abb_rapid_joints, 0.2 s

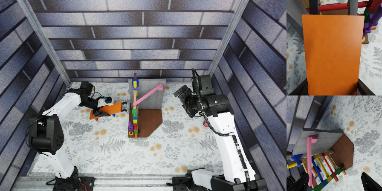R joints 10 72 92 -68 -5 60, 304 -238 323, 63 20 -75, -53 -59 -61, 90. L joints -5 105 83 -54 41 81, 375 157 139, 12 -67 -73, -99 -2 -15, 66. Camera -122 -53 875, 64 0 -77, 0 -100 0
T_ROB_R: MoveAbsJ [9.8,71.8,92.1,-68.5,-5.0,60.5], vmax, fine, tool0;
T_ROB_R: g_MoveTo 89.6;
T_ROB_L: MoveAbsJ [-5.5,104.5,83.2,-53.8,41.1,81.2], vmax, fine, tool0;
T_ROB_L: g_MoveTo 66.0;

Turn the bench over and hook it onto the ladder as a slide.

T_ROB_R: MoveAbsJ [7.6,81.0,95.7,-76.7,7.0,72.6], vmax, fine, tool0;
T_ROB_R: g_MoveTo 89.8;
T_ROB_L: MoveAbsJ [-8.3,109.1,84.3,-55.6,40.6,78.7], vmax, fine, tool0;
T_ROB_L: g_MoveTo 26.1;
